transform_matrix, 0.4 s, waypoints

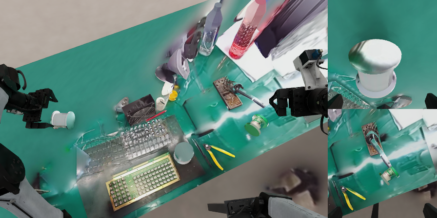R 273 -356 321, 49 0 -87, 0 -100 0, 95. L 409 391 105, 11 -24 -96, 98 -14 15, 94. Camera 56 9 817, 41 -4 -91, -11 -99 0
right matrix: 0.874 0.000 0.486 0.273 0.000 -1.000 0.000 -0.356 0.486 0.000 -0.874 0.321; gripper: 0.095
left matrix: 0.166 0.979 0.114 0.409 0.962 -0.135 -0.238 0.391 -0.218 0.149 -0.965 0.105; gripper: 0.094

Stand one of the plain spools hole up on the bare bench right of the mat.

left matrix: 0.150 0.989 0.003 0.404 0.954 -0.144 -0.265 0.382 -0.261 0.043 -0.964 0.061
